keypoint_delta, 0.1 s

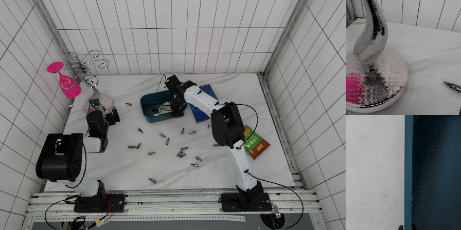R -25 851 581, -36 93 8, -27 -18 94, 3. L -339 804 579, -17 32 93, 98 -8 20, 92. Camera 909, 0 82 57, 100 1 0

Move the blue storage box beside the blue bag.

R498507502495499505498501497 L500500500
